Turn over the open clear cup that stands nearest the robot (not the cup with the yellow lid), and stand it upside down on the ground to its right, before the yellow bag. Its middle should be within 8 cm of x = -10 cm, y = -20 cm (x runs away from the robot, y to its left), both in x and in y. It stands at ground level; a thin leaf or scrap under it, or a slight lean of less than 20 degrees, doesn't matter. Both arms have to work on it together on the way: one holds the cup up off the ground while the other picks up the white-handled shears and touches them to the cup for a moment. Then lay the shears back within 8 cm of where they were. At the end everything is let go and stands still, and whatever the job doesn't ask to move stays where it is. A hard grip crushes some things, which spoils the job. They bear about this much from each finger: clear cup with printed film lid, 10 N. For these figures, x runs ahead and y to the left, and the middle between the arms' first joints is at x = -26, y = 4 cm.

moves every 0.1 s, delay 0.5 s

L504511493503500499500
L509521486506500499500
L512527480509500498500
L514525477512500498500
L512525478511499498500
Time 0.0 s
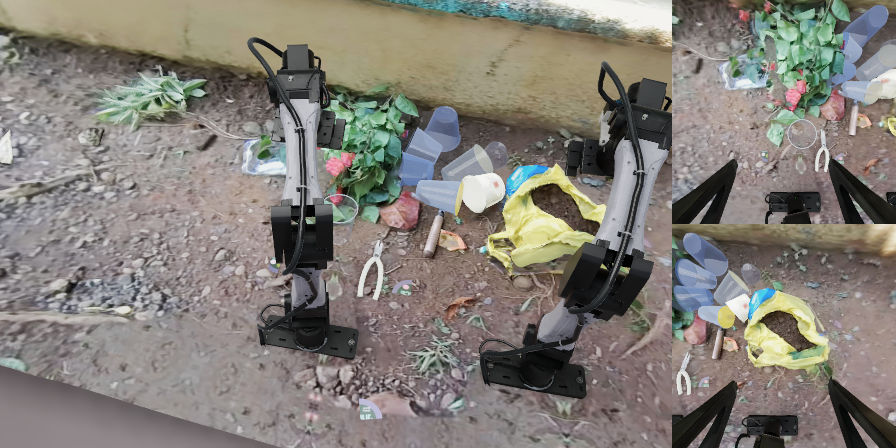C550 R613700449507587548598502482092 L480702475514589544597495478092

L511528480510499498500
L510531483510499498500
L508531484510498498500
L507533486510498498500
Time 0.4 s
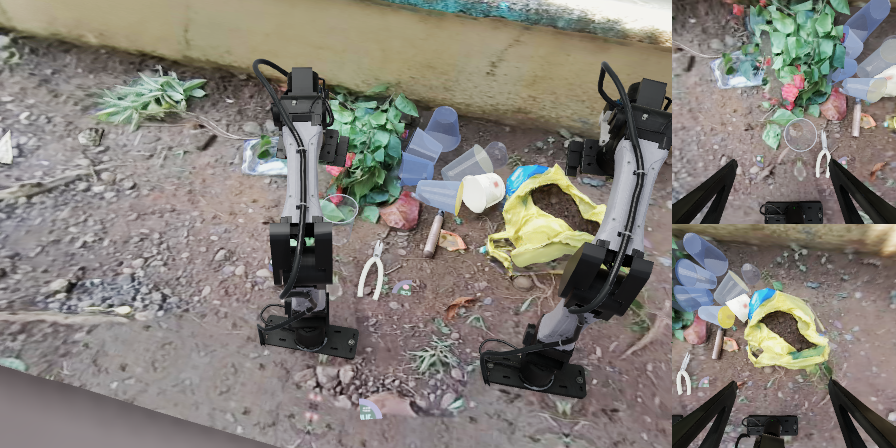C550 R613700449507587548598502482092 L482710472516587547597495477092

L505533488510498498500
L504532490509498498500
L502520493506498499500
L501516497506498499500
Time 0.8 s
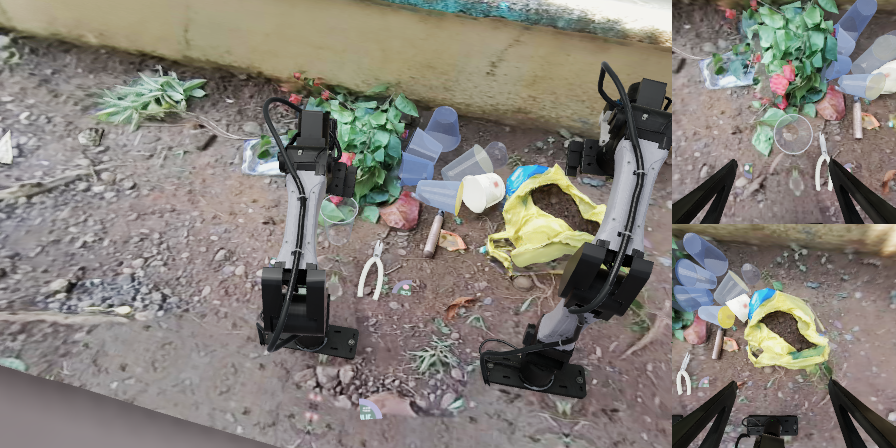C550 R613700449507587548598502482092 L487723465519579558597496475092

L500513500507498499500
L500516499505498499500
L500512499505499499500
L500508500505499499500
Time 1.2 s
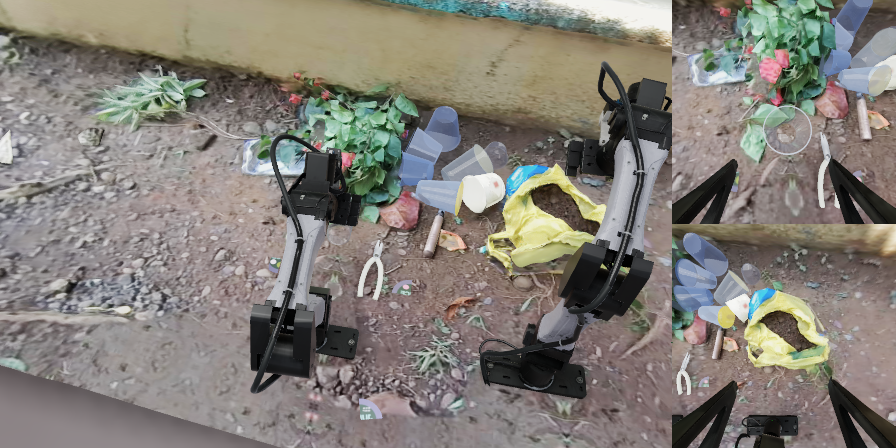C550 R613700449507587548598502482092 L490735460521573566596496474092

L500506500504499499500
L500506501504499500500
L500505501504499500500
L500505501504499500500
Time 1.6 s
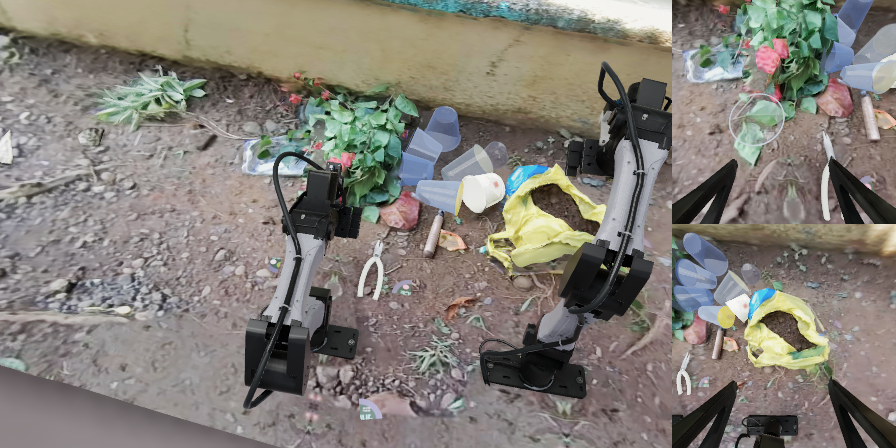C550 R613700449507587548598502482092 L490741460521569570597496474092

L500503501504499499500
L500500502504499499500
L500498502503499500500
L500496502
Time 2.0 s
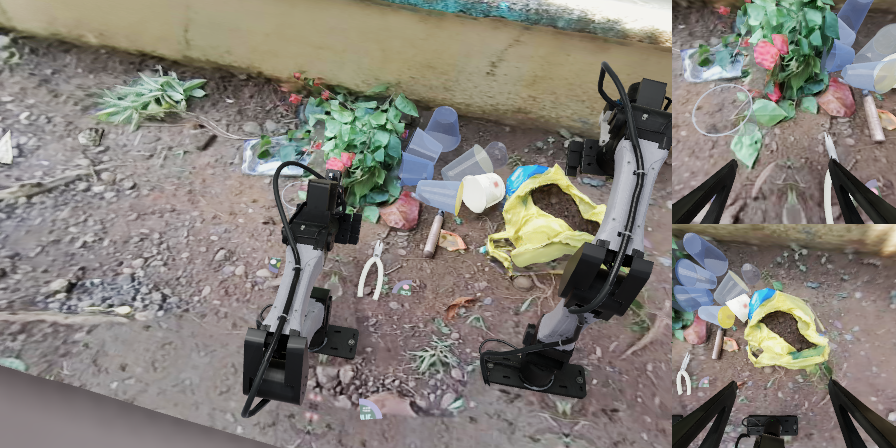C550 R613700449507587548598502482092 L490744459521567571597496474092

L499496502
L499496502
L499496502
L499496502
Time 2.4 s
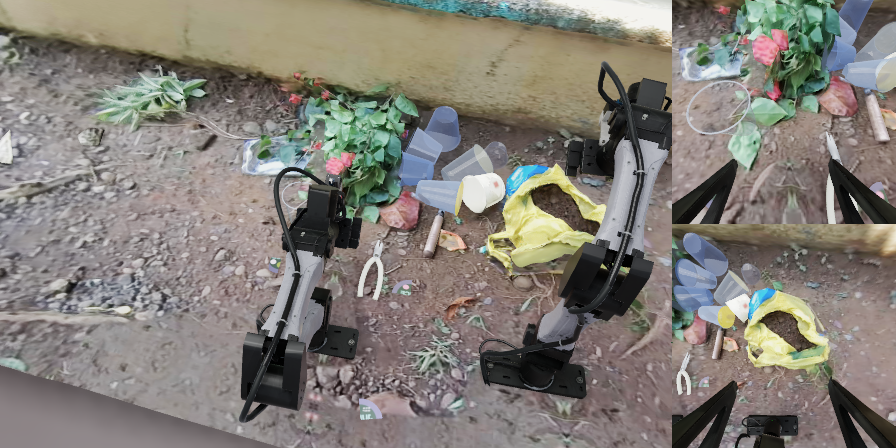C550 R613700449507587548598502482092 L491746459521565573597497475092

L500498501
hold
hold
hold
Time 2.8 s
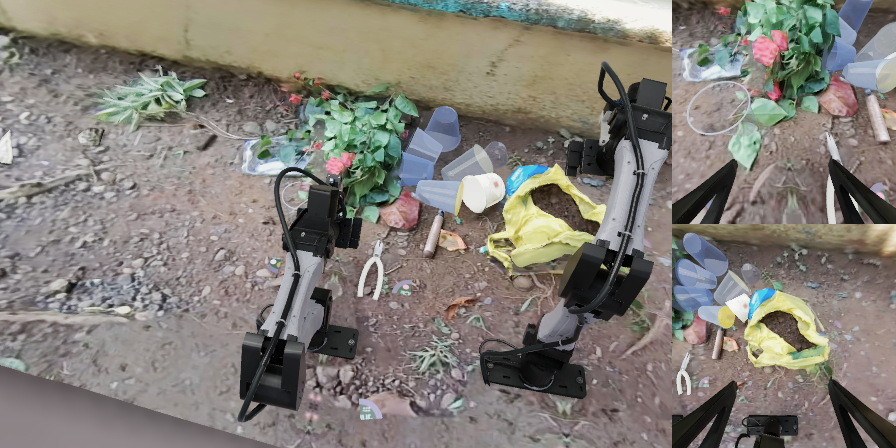C550 R613700449507587548598502482092 L491746459521565573597497475092

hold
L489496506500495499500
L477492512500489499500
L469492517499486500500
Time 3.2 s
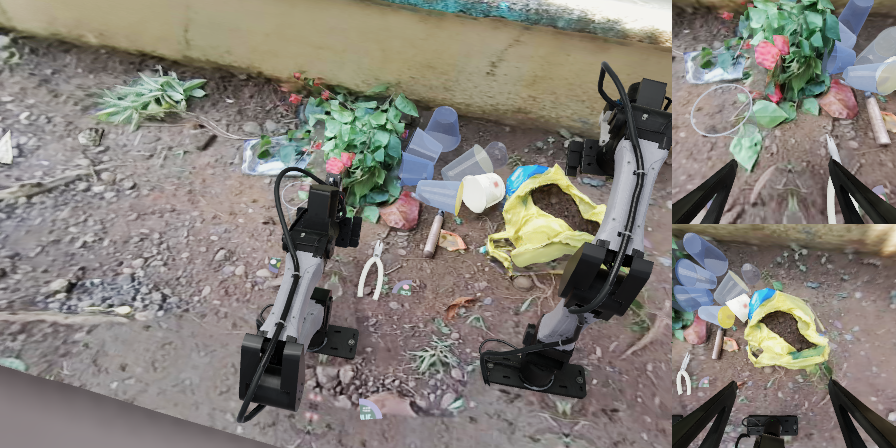C550 R613700449507587548598502482092 L490745460521564574597498475092

L468489520500486500500
L469487522502486499500
L469487523503487500500
L479501524503492500500
L489512527502497500500
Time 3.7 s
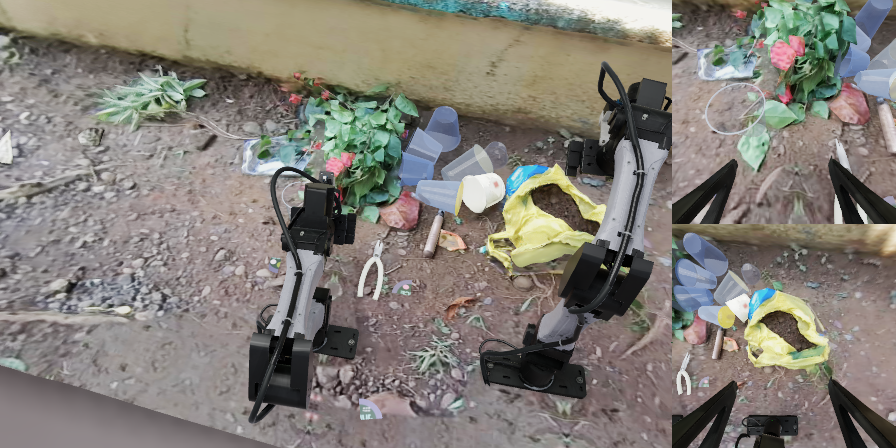C550 R613700449507587548598502482092 L485746461514564575599497484092

L496523524
L497533516496500499500
L498530512496500499500
L498517507
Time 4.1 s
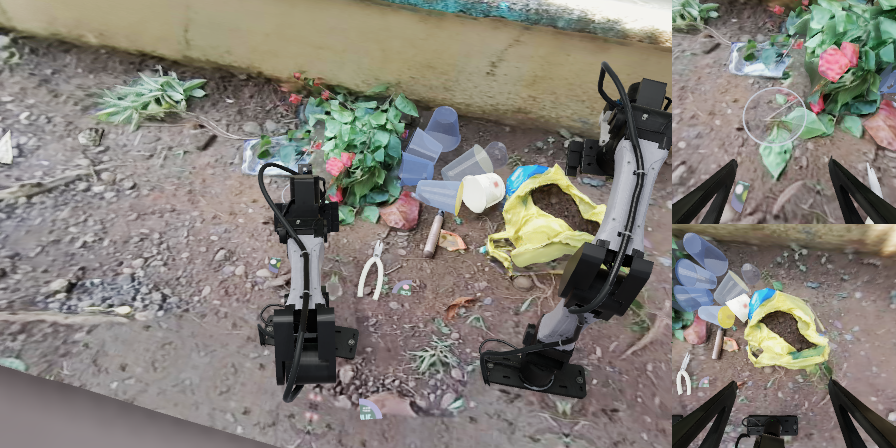C550 R613700449507587548598502482092 L474746468500564576600498502092

L498515506
L498512507
L498514507
L499514505
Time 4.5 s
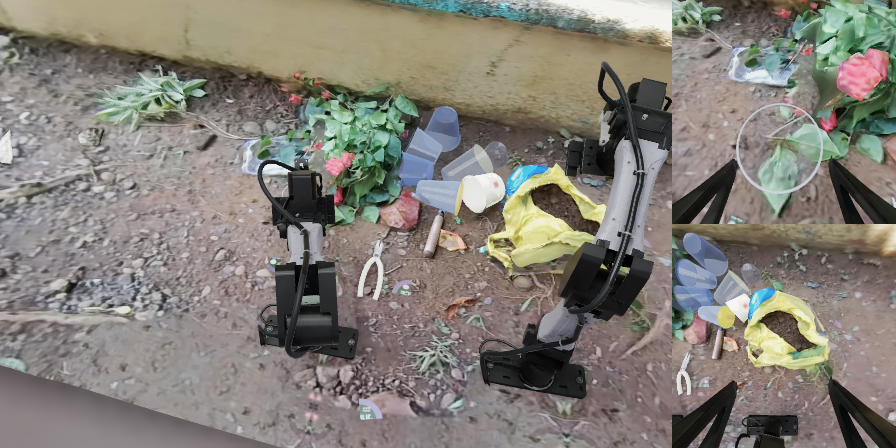C550 R613700449507587548598502482092 L472752476499563578600498504092

L499512504
L499511504
L498511504
L498511504
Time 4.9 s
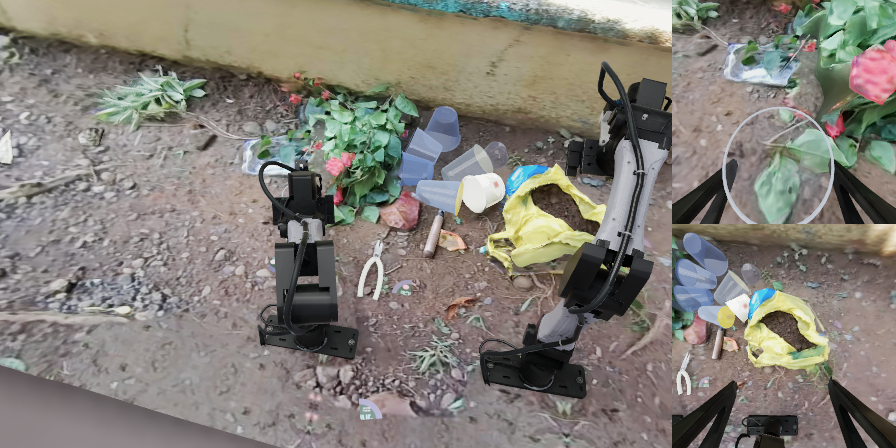C550 R613700449507587548598502482092 L472756480498563578600498504092

L499509502
L499507500
L499505499
L499504499
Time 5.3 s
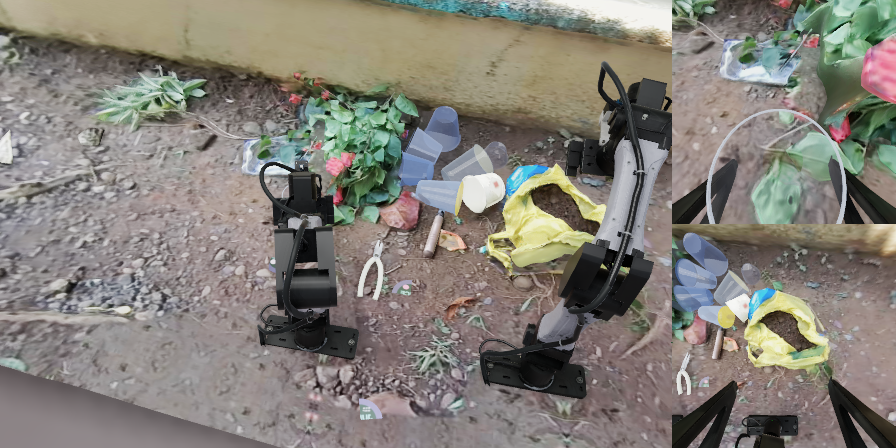C550 R613700449507587548598502482092 L472758482498563578600498504092

L499504499
L499504499
L500503499
L501502500
